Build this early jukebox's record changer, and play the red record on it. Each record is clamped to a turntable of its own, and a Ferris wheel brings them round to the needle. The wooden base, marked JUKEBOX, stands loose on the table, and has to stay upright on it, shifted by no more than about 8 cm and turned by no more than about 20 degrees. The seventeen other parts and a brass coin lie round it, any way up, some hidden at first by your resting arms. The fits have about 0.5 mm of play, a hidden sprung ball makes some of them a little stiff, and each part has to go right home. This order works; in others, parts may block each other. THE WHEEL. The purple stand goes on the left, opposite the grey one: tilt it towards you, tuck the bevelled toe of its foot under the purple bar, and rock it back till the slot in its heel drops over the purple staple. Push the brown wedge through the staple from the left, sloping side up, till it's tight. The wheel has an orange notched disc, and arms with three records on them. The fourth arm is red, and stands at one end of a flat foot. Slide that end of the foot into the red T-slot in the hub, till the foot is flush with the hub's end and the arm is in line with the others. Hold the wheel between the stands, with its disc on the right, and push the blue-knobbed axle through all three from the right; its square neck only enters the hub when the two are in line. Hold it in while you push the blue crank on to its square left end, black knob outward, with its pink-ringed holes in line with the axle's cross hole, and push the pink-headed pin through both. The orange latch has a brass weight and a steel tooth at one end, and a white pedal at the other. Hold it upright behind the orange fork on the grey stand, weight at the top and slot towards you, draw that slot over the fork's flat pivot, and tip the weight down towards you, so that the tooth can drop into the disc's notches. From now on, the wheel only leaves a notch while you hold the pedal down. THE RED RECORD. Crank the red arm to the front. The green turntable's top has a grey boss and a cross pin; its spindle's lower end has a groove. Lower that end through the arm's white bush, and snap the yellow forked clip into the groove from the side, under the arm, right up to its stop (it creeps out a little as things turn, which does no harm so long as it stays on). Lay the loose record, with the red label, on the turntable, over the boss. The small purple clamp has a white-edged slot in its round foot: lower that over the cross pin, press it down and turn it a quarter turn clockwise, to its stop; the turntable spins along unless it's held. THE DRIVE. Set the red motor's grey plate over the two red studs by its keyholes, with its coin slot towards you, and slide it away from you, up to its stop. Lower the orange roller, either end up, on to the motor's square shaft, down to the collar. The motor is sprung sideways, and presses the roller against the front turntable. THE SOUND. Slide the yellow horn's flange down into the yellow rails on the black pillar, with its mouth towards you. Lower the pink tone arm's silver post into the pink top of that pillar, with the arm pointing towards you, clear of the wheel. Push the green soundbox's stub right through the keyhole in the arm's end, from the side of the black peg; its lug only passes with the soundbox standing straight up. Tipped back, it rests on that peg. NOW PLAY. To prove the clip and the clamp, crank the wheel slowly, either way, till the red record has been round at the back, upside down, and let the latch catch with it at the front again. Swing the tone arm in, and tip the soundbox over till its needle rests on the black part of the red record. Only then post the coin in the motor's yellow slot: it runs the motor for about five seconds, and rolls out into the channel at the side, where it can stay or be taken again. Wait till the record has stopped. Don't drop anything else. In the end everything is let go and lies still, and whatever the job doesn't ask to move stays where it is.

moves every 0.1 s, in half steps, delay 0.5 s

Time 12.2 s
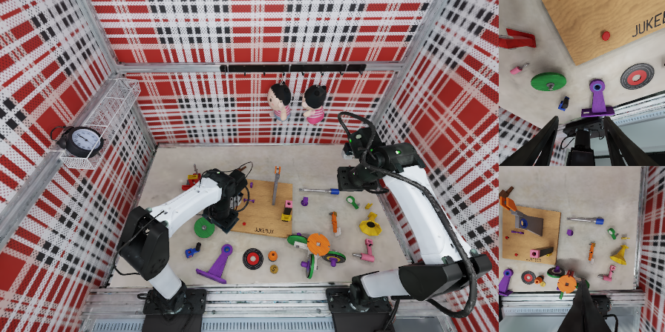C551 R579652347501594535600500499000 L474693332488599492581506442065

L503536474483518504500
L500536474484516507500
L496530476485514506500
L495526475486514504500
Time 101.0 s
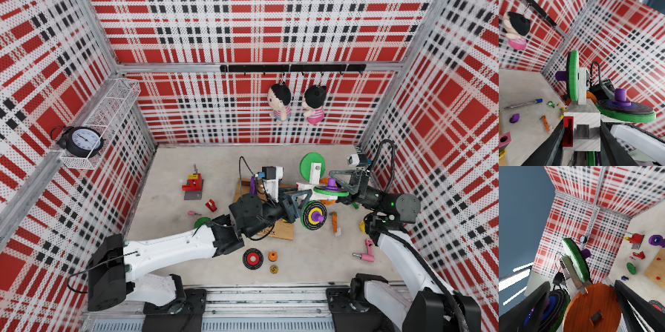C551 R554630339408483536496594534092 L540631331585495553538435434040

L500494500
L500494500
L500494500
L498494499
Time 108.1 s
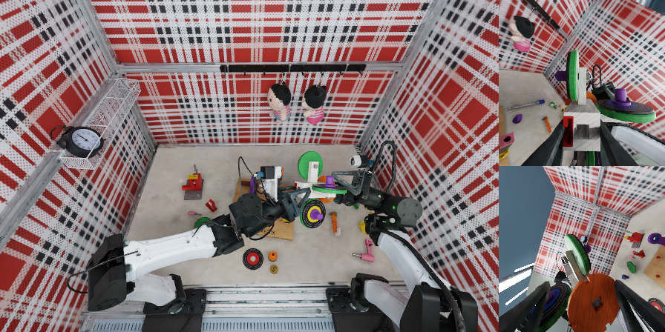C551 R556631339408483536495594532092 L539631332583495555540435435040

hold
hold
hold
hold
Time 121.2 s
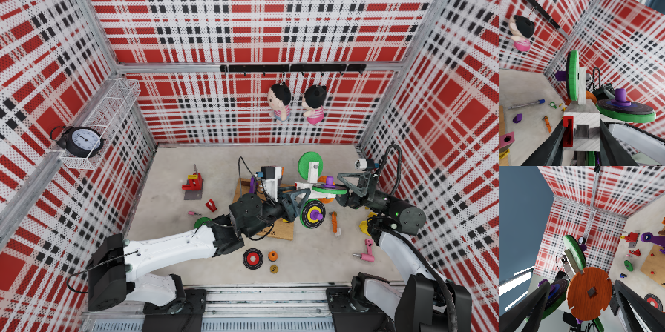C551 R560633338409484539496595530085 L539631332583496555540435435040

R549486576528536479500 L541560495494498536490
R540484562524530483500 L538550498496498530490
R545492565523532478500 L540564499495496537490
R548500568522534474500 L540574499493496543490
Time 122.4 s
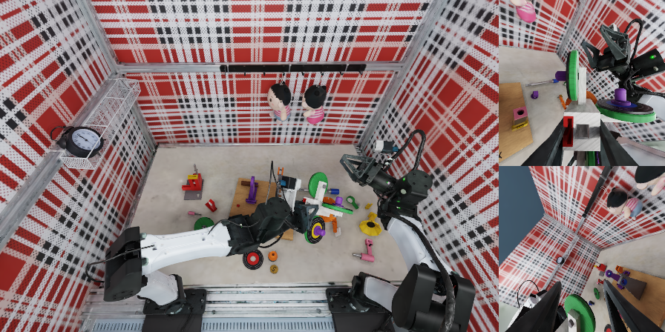C551 R575633362425492566532583546061 L548650329579530553560446441040

R543518533510518459500 L527582496495494547490
R537510528509516464500 L524564499497494539490
R538514523509514458500 L522578495496496543490
R540520520507512454500 L518588494493494549490
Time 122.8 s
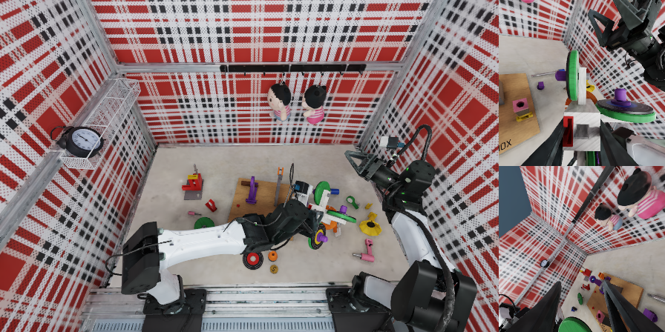C551 R580635367432498573547576546061 L553658328574543552567454442040

R534512518508510462500 L516570500495494540490
R535518514505508460500 L517580496494494545490
R535524511501506454500 L509592492492494550490
R531512510503504461500 L505574497496492543490
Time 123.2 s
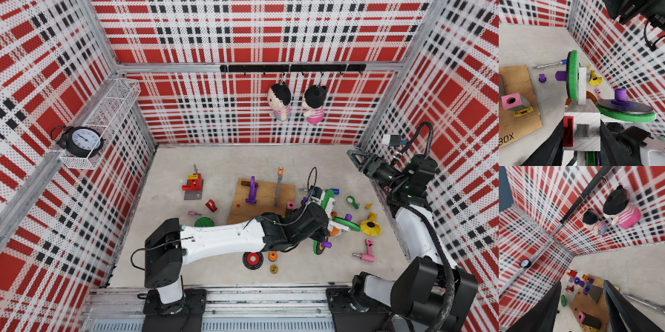C551 R585639371438507578562566543061 L558666326566556550574464443040

R532516505502502457500 L504586493495494547490
R531524500500498453500 L496596492494492552490
R526516500501498462500 L495576496496492543490
R526520493497494459500 L487584497497494539490
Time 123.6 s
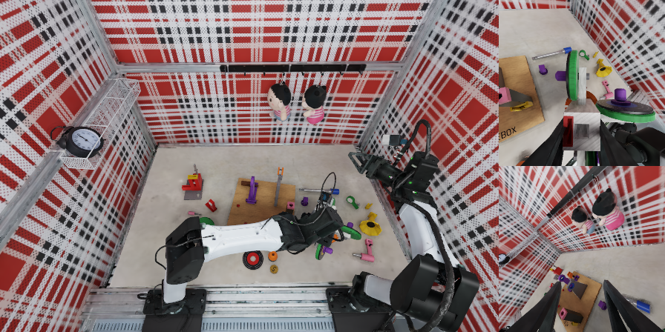C551 R591643373446519582576552538061 L564676325555569547579476444040

R525522489496492458500 L471584497498494537490
R524514493498492462500 L474568500501494530490
R520516488496490463500 L477552502502494523490
R518518484495488465500 L477536502503496521490
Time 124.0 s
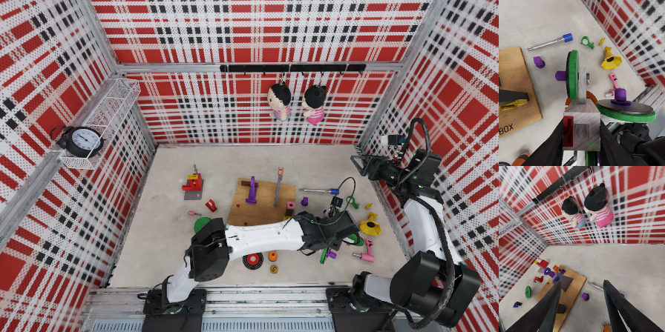C551 R595646373451529582584539537061 L570683324546577545582484445040

R518516484495488465500 L479528503503496518490
R513508490498490475500 L479528503503496518490
R509504489499490479500 L479528503503496518490
R510502490500488482500 L479530503503496518490
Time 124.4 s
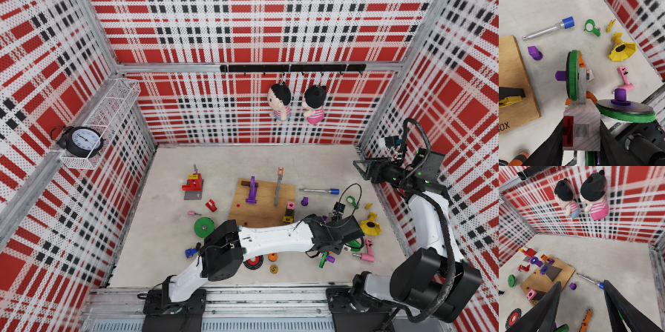C551 R599650371455540580589525538061 L570691324538582543583490446040

R510500490498488480500 L480528502504496517490
R510498490498488480500 L482522500503496513490
R509500489498488480500 L486512499501498508490
R508500491500490484500 L493502499
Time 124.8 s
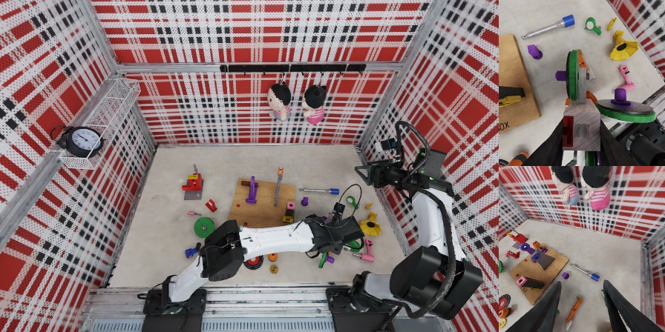C551 R601653368458549576590513541061 L570691324537582543584490446040

R505498497500492490500
R504494501502494494500
R503490505
R504486508
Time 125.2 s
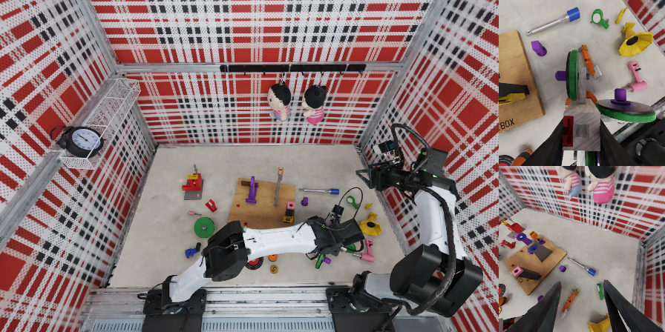C551 R602655366459555573589507545061 L568695324531584544585497447040

R504486508
R505486509
R504488508
R502490504
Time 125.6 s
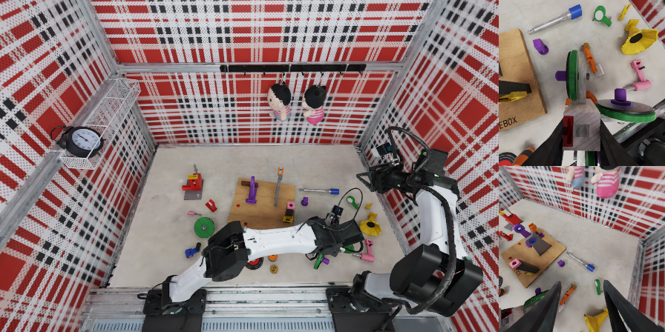C551 R602656364460558571588503547061 L567695324530584545585498447040

R499494502
R497496500
R496498499
R496498499
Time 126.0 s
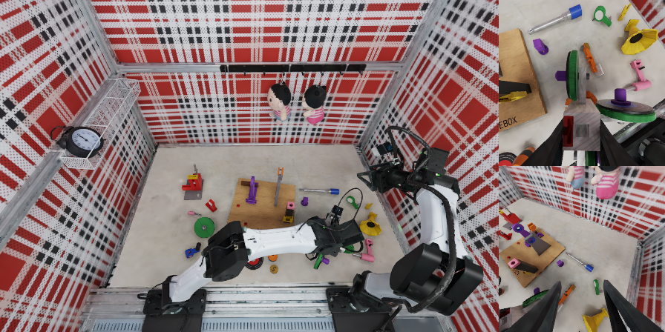C551 R603656365460558571588502548061 L567695324530584545585498447040

R496498499
hold
hold
hold
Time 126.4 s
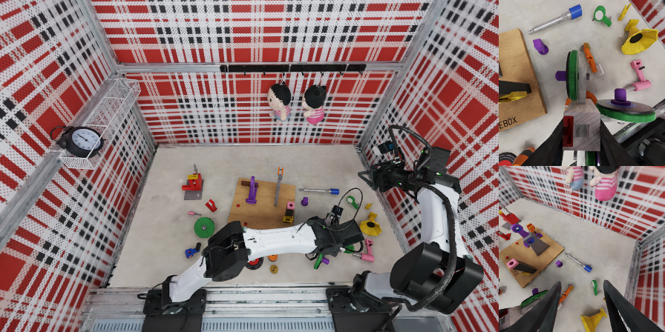C551 R603655365460557572588501548061 L567695324530584545585498447040

hold
L499506504499498502490
L496514505
L494526508496496505490
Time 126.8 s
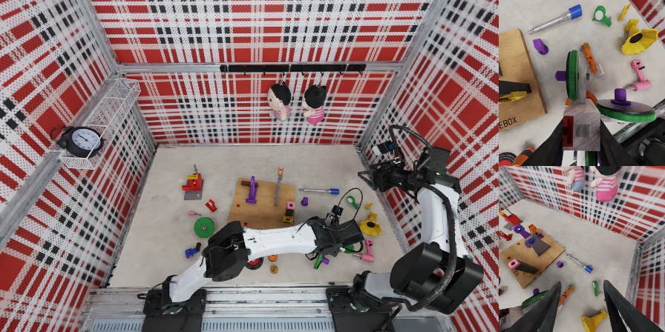C551 R603655365459557572587501549061 L567695324530584545585498447040

L491536508496494507490
L489544507495494509490
L490544502494496511490
L489544504495496509490
L489540504495496509490
L489540504495496509490
L489542504495496509490
L489546504496498507490
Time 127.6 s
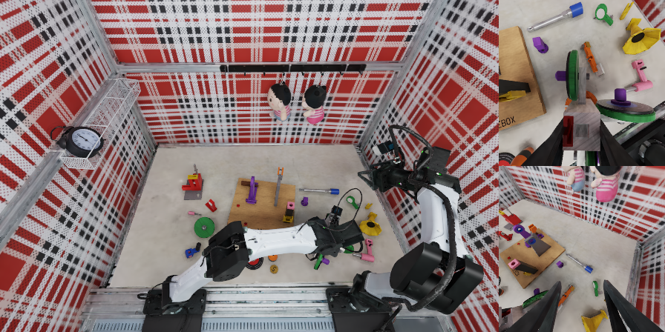C551 R603655365459557572587501549061 L567697324529585544586498448040

L491540505496498507490
L491534505496498507490
L489532504496498507490
L489532504496498507490
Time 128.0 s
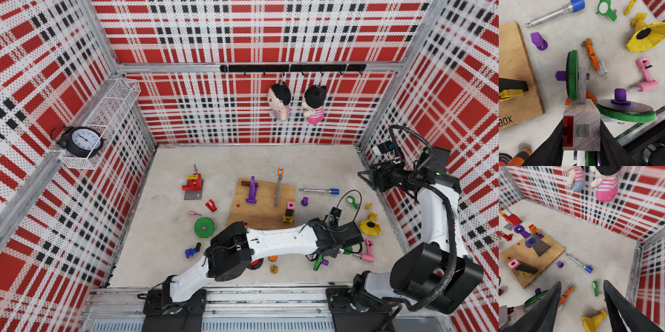C551 R603655365459557572587501549061 L567699324527585544586498449040

L489530504496498507490
L489530504496498507490
L489528504498498506490
L490522502
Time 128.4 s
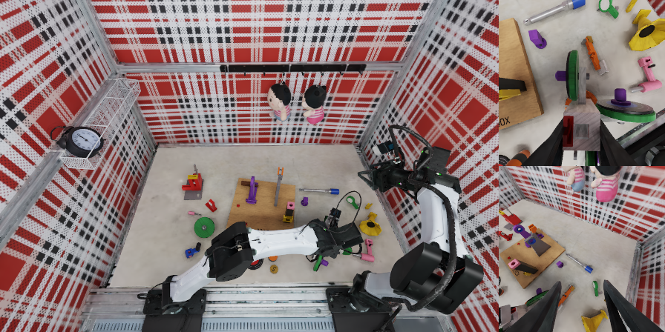C551 R603655365459557572587501549061 L567701324527586544586499450040

L492512501
L496506499
hold
hold
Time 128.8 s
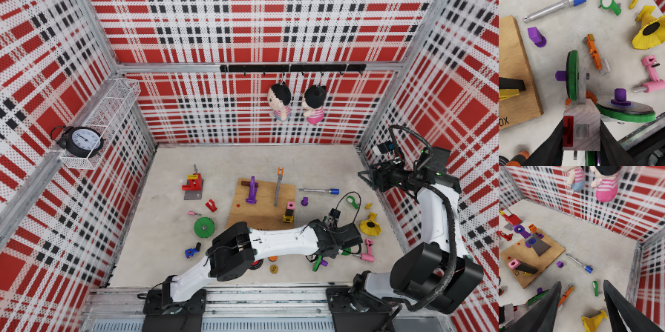C551 R603655365459557572587501549061 L566702324526586544587499450040

L500500500
L502498501
L502498501500500500514
L502498501500500500512
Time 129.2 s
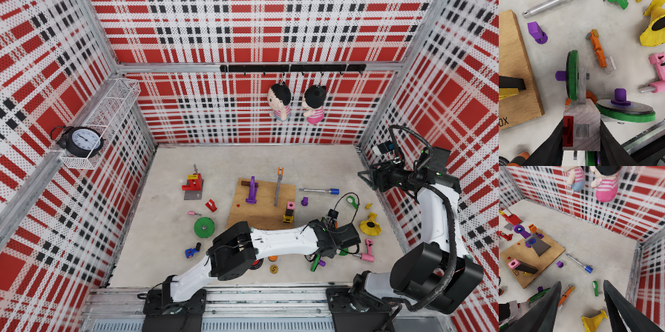C551 R603655365459557572587501549061 L565704324524587543587501451040

L502498501500500500511
L496500499
L491502498
L490502500
L491502498
L493502499
L496500499
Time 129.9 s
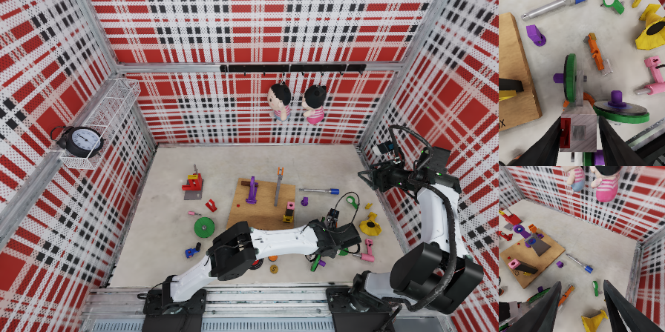C551 R603655365459557572587501549061 L567704325526586544587499451052

hold
hold
hold
hold
hold
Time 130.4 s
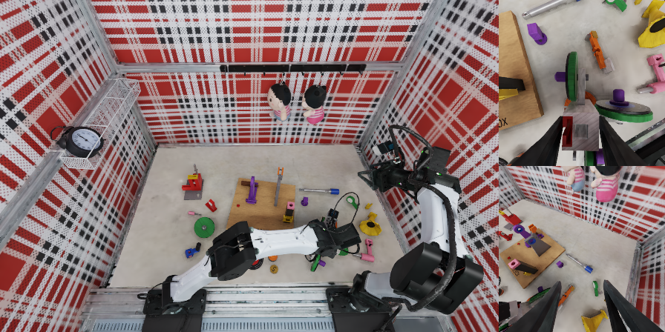C551 R603655365459557572587501549061 L566704325525587544587500451052

L498488490
L494474482
L480452473500502500500
L467428470500502500500
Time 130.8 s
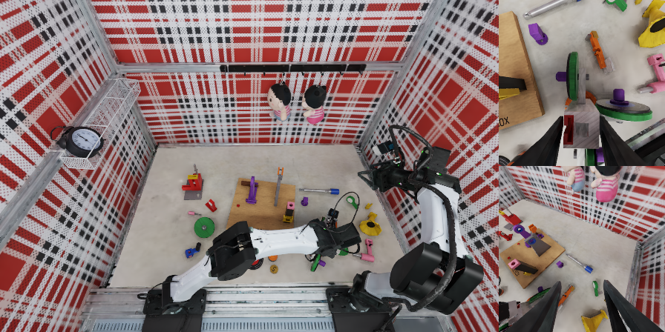C551 R603655365459557572587501549061 L565703324524587544587500451052

L445422485499504502500
L426424499496506505500
L417442509495506509500
L412464518493508512500
L409482526491510514500
L403488524490512515500
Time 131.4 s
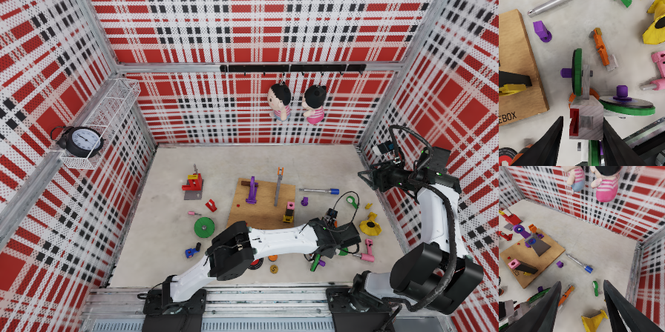C551 R603655365459557572587501549061 L563701323522588543587502451052

L434484511494512511500
L438482509494514508494
L433486512492516506494
L415492518490516510500
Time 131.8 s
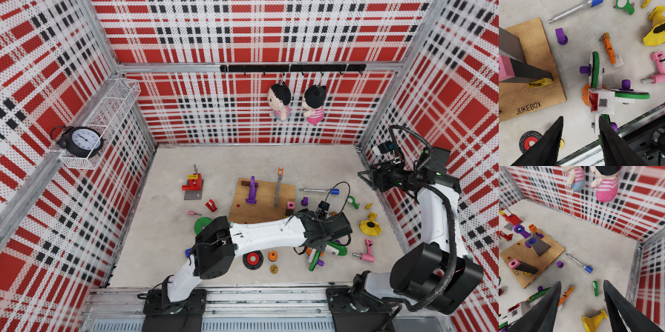C551 R603655365459557572587501549061 L552692326520589541587503451052

L436488517492512504500
L439488517493512502500
L437496513490516502500
L425502516489516504500
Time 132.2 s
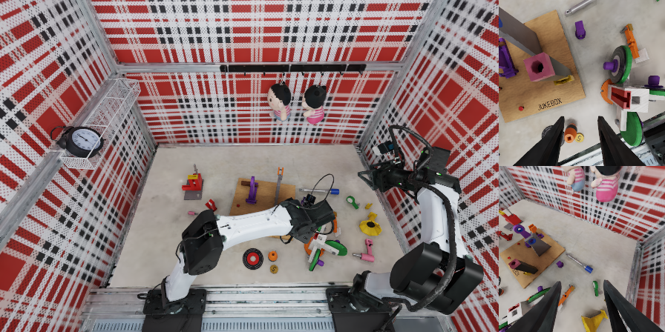C551 R603655365459557572587501549061 L541692331515592537586507449047

L445496514492514501500
L445494517493514499500
L443496515493516499500
L428500518490516502500
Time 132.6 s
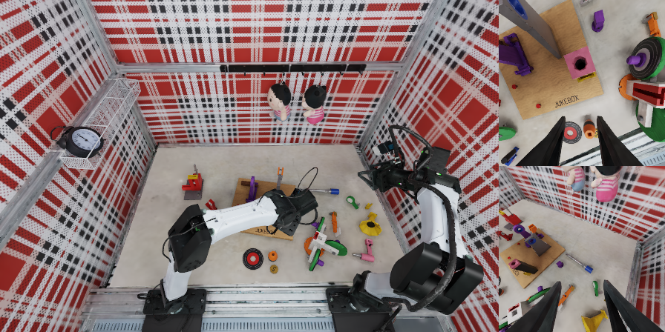C551 R603655365459557572587501549061 L529692336511594532584508447046

L446496515494514501500
L446496515493514499500
L441500511492516501500
L428504515489518504500
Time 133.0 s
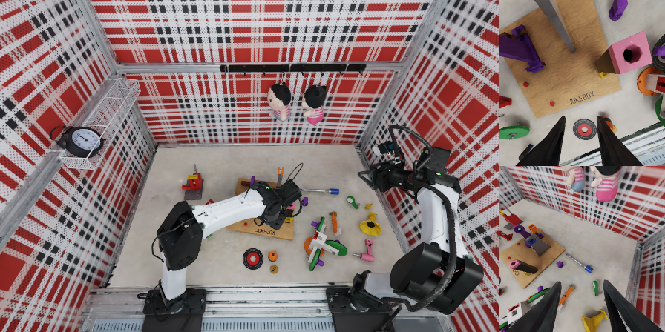C551 R603655365459557572587501549061 L519693341509596527583508445046

L441500508492514501500
L441500508490516502500
L438500506490518502500
L427502513487518503500
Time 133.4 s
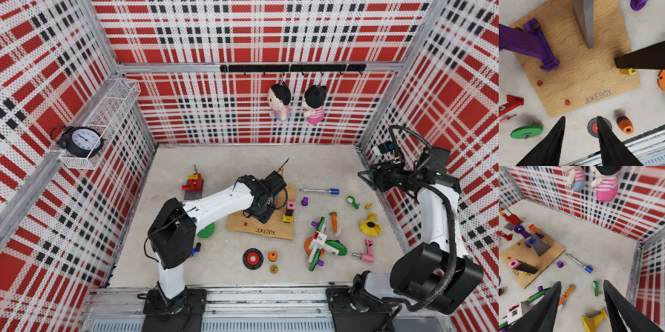C551 R603655365459557572587501549061 L509694346508597523582507443046

L442500507492514501500
L442502504490516502500
L442504504489518501500
L431506511487518503500
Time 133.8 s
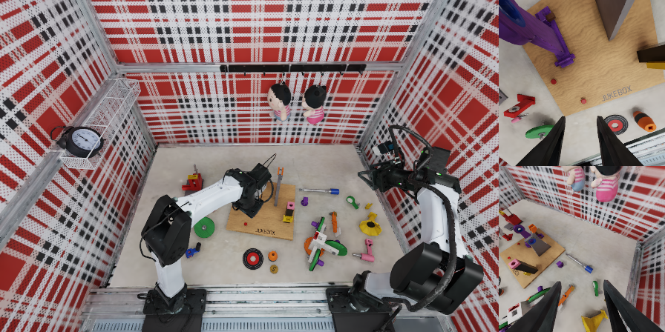C551 R603655365459557572587501549061 L499696351506598519580507440046

L445506507489514501500
L447508508487516503500
L449510512487518503500
L443512518485518503500
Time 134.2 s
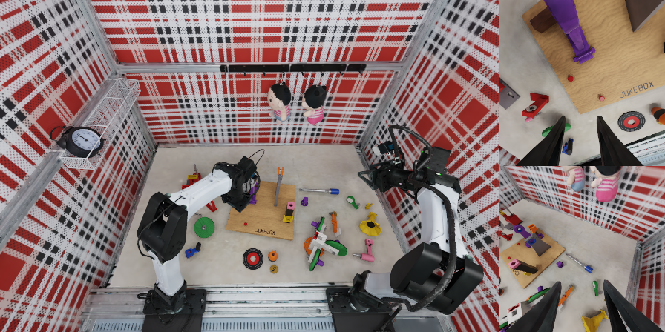C551 R603655365459557572587501549061 L488696357504599515578506438046

L450510513487514503500
L460508508489514501500
L469506503490514500500
L472506503490512500500
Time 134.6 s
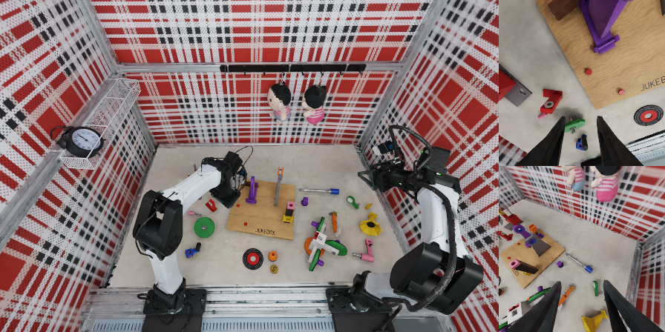C551 R603655365459557572587501549061 L477697361502599511577506436046

L473508504490510500500
L479508501490510500500
L487506497491510498500
L488504495491510498500
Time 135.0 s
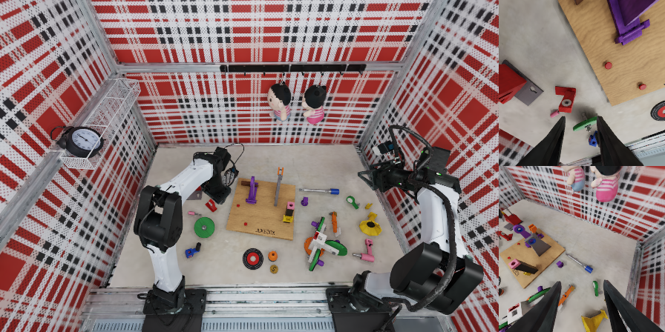C551 R603655365459557572587501549061 L468698365500600507575505434046

L489504494493508499500
L490504497494508498500
L488506495493506499500
L494504495494506498500
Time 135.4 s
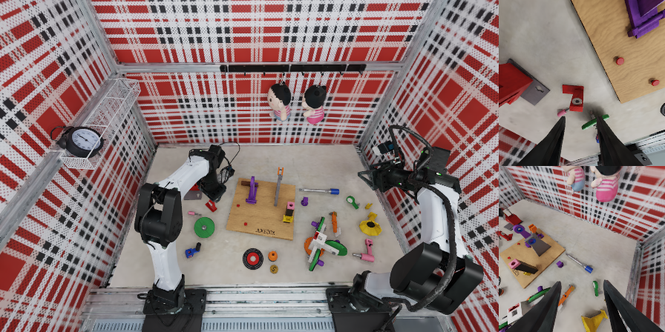C551 R603655365459557572587501549061 L463699367499600505573504432046

L498504493494506498500
L503504490494506498500
L505504491494506498500
L505504491494504498500
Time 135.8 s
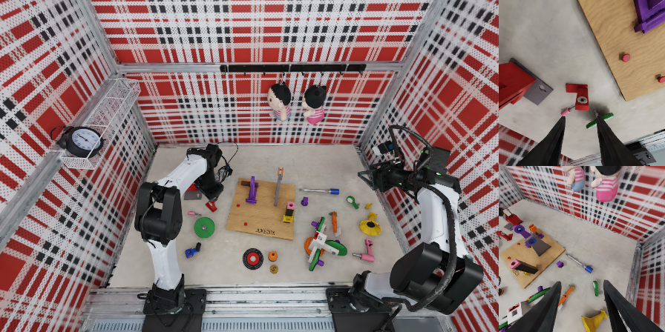C551 R603655365459557572587501549061 L460699368498600503572504431046

L505504491494504498500
L505502491495504496500
L504500493
L504500495
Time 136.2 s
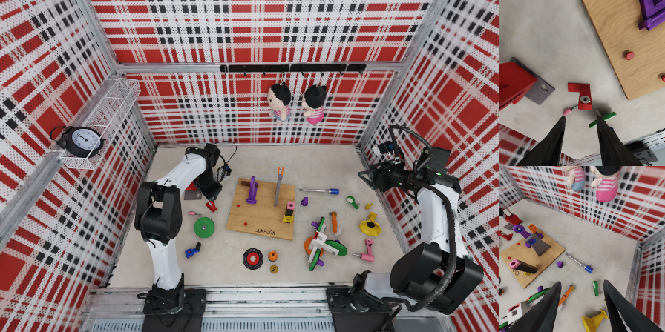C551 R603655365459557572587501549061 L459699369498600503571503430046

hold
hold
hold
hold
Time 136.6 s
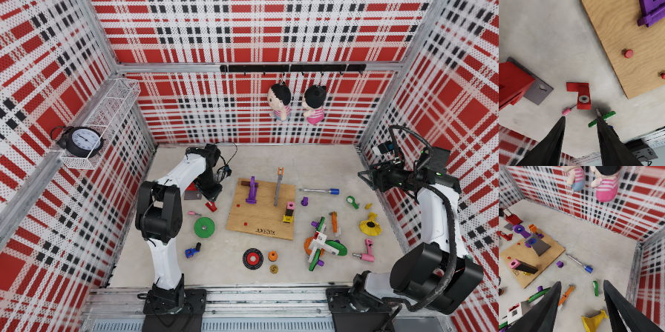C551 R603655365459557572587501549061 L460700368498600501570502429046

hold
hold
L498520499
L498536499
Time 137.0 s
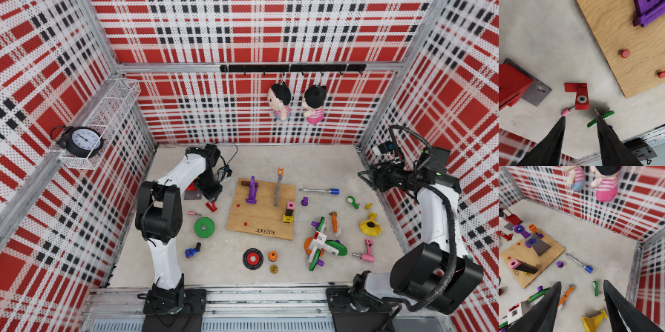C551 R603655365459557572587501549061 L460700368500600501570501428046

L498544499
L499544502
L501540508
L501538508
L501532506
L502530504
L500528503
